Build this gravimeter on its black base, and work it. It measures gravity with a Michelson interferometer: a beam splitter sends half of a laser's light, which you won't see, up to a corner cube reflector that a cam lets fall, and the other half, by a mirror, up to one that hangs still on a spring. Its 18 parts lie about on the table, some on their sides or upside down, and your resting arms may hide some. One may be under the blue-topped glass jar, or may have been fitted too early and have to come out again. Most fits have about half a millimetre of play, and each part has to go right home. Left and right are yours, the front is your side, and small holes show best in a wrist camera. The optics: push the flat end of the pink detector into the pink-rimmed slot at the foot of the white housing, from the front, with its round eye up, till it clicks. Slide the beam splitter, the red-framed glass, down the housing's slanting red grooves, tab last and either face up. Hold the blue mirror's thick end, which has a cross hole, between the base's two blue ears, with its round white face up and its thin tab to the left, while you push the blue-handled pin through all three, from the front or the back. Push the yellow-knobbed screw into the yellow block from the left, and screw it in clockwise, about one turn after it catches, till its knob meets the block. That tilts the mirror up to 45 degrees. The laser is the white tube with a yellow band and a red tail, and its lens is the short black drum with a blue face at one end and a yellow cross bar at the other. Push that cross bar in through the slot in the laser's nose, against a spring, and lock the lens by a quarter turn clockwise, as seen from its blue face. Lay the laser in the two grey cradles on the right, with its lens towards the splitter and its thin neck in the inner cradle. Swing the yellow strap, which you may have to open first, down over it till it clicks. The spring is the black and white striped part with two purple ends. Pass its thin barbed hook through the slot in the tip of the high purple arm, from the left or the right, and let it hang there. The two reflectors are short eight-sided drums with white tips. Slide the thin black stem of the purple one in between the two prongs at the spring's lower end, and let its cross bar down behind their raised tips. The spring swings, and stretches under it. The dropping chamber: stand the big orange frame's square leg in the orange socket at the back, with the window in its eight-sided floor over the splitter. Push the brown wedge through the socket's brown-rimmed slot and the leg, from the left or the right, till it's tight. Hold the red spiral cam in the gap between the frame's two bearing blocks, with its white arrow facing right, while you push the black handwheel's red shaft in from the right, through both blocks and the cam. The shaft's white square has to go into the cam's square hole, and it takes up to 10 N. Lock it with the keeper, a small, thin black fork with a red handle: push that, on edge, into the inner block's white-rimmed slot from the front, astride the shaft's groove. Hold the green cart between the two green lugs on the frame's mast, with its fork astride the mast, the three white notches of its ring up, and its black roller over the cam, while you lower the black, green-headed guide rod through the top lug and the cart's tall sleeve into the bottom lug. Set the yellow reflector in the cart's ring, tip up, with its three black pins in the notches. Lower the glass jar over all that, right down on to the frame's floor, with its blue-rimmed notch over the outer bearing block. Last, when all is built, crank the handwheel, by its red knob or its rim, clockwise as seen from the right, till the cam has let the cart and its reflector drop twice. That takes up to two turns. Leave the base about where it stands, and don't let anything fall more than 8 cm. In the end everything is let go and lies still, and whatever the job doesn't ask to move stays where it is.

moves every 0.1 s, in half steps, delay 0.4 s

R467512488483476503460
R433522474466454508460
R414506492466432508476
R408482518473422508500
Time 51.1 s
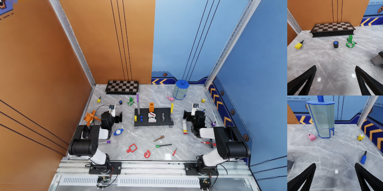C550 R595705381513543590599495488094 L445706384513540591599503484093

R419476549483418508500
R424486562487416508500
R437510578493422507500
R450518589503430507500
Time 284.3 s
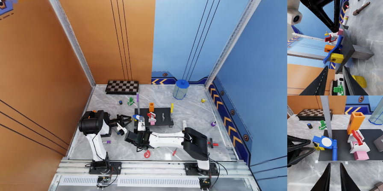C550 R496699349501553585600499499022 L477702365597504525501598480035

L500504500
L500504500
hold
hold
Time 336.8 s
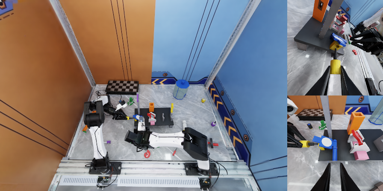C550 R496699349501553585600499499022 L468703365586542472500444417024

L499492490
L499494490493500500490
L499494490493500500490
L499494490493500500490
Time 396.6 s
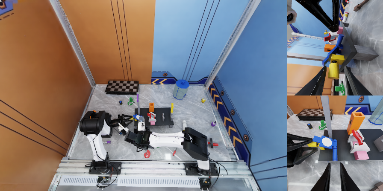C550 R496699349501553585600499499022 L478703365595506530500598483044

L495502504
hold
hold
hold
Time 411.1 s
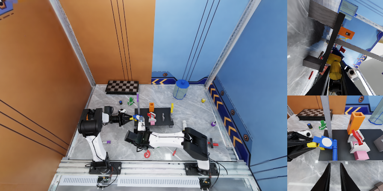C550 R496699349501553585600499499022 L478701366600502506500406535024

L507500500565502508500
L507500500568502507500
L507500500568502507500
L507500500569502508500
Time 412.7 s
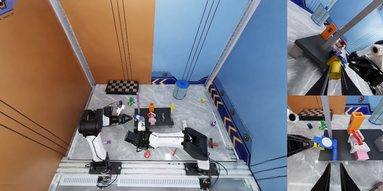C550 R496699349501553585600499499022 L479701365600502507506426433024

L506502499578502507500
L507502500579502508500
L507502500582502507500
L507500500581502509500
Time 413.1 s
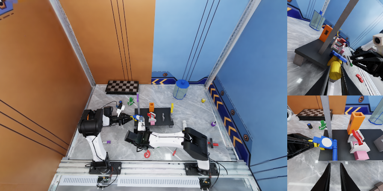C550 R496699349501553585600499499022 L479701365600503507507445417025

L507500500579502508500
L507500500584502508500
L507500500586502508500
L507500500589502507500
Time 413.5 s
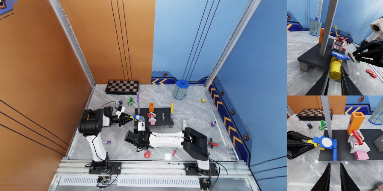C550 R496699349501553585600499499022 L479702365600503507507471405024

L507498500591502508500
L507498500591502508500
L507498500591502508500
L508496498589504507500
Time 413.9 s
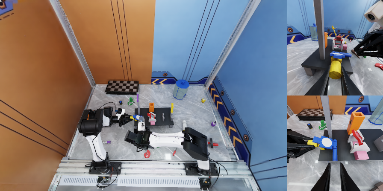C550 R496699349501553585600499499022 L479702365600503507507495400025

L508496498586504508500
L509494497585504507500
L509494497585504507500
L509494497588504506500
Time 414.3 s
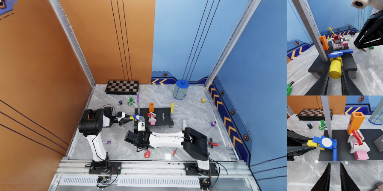C550 R496699349501553585600499499022 L479703366600503508507527404025

L508496496586504508500
L507496497580504506500
L507496497557504505500
L507496497539504502500
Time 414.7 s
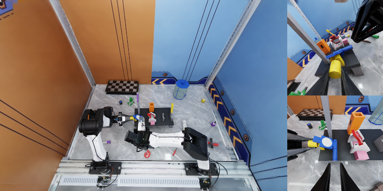C550 R496699349501553585600499499022 L479703366600504508505554416024

L507496497525504502500
L506496494516504501500
L506496494512504501500
L506496494507502500500
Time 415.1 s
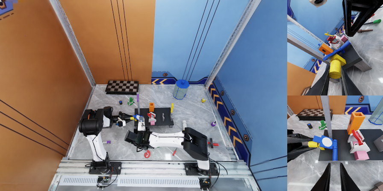C550 R496699349501553585600499499022 L479703366600504509503577437024

L506496494
L506498494
L506498494
L505498496
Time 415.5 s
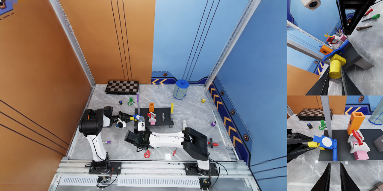C550 R496699349501553585600499499022 L479703367600503508502583444024

L505498496
L505498496
L505498496
L505496496
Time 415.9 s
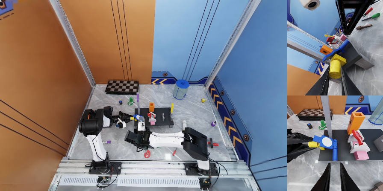C550 R496699349501553585600499499022 L479703367600504509502583445024

L505498496
L505498496
L505498496514504500500
L505498496528504502500
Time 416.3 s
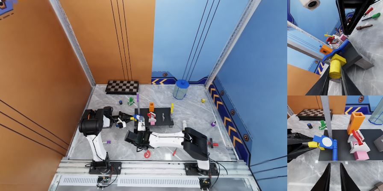C550 R496699349501553585600499499022 L479703367600504509502583445024

L505498496541504504500
L505498496548506504500
L505498496551506503500
L503498495549504502500
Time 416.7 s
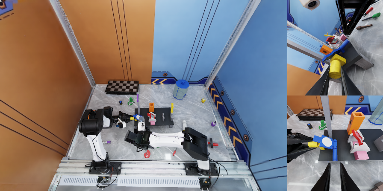C550 R496699349501553585600499499022 L479703367599504509502584446024

L502498497535504502500
L503498495521504502500
L503500495510504499500
L502500497
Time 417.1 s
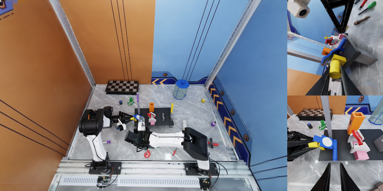C550 R496699349501553585600499499022 L480702367600504509500594466024

L503500495
L503500495
L502500497
L503500495
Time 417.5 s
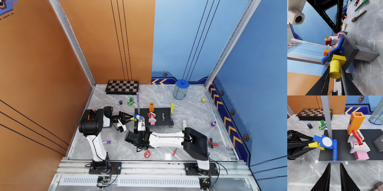C550 R496699349501553585600499499022 L480702367600504509498597478024

L503500495
L502500497
L500500500498500499516
L496500502500498500516
L495500504500496500511
L485502514499490502500
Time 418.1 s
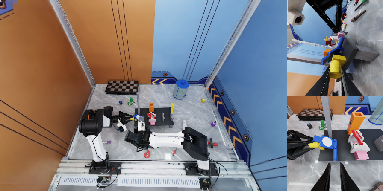C550 R496699349501553585600499499022 L480702367600504509498598479024

L483504518498490503500
L484506520498488503500
L484508520498488503500
L484508520498488503500
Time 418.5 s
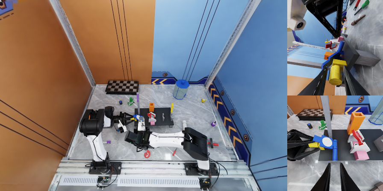C550 R496699349501553585600499499022 L482701365600502505499598479039

L488508518497490505500
L489512517495490504500
L490512515497490505500
L493510514499492504500
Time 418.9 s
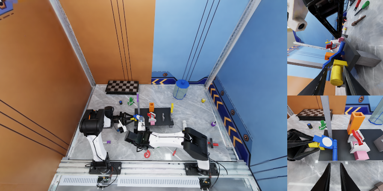C550 R496699349501553585600499499022 L482701365600502504499598480039

L497508512501494503500
L498506511
L500504507
L499502504
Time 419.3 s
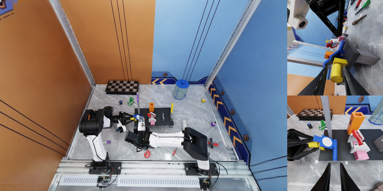C550 R496699349501553585600499499022 L480701365600502506499598478039

hold
hold
hold
hold
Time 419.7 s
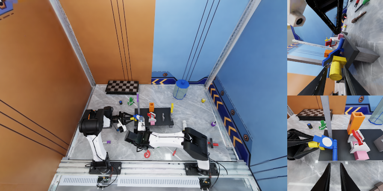C550 R496699349501553585600499499022 L480702366600503508499598479039

hold
hold
L501502498458498498500
L501502498417498495500
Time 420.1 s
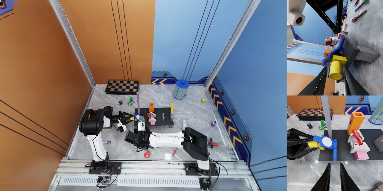C550 R496699349501553585600499499022 L480702367600503508499598479039

L501500498383496491500
L500496500368496488500
L501494498359496487500
L500490500356496488500
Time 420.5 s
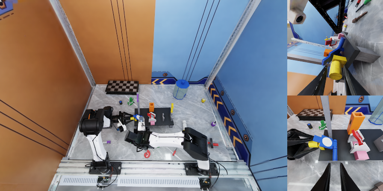C550 R496699349501553585600499499022 L480702367600503508499595470039

L502490501355494486500
L501488503355494486500
L502488501355494486500
L500488500355494486500
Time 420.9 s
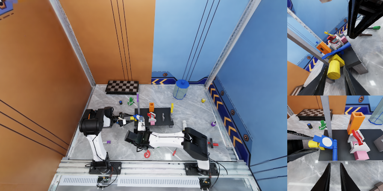C550 R496699349501553585600499499022 L480704366600504508504560420039

L500490500356494488500
L501490498358496486500
L501490498358494486500
L500488500358494486500
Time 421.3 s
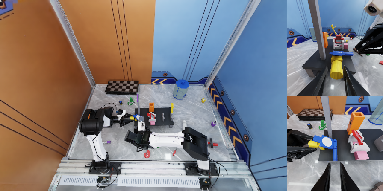C550 R496699349501553585600499499022 L480703366600504508508491401039

L500488500358494486500
L501490498359496487500
L501490498359496487500
L501490498359496487500
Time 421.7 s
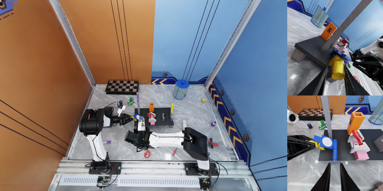C550 R496699349501553585600499499022 L480703366600504507508427433039

L500490500399496489500
L501486503441498494500
L501486503476498496500
L500488500492500497500
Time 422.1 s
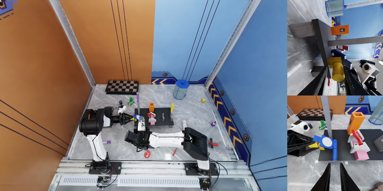C550 R496699349501553585600499499022 L480702366600504507504400498039

L501490498
L501494498
L501496498
hold
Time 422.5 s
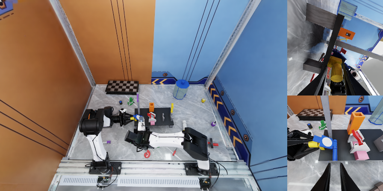C550 R496699349501553585600499499022 L480702366600503508501406533039

hold
hold
hold
hold
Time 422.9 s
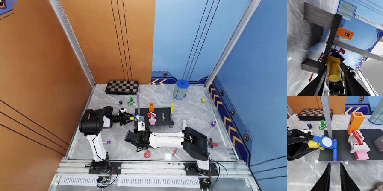C550 R496699349501553585600499499022 L480701367600503508500406533039

hold
hold
hold
hold
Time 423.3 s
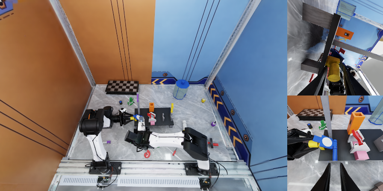C550 R496699349501553585600499499022 L480701367600503508500405532039

hold
L499510490493502500500
L501518484486502500500
L501524481478502500500
L501520484483502500500
L499512487487504501500
L499506487490504501500
L497498493494504501500
L497490498499502502500
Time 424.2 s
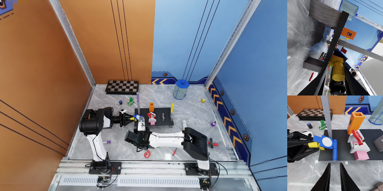C550 R496699349501553585600499499022 L480703365600503507500407537039

L496486499502500501500
L496484502
L496484502503498502494
L496484502503498502494
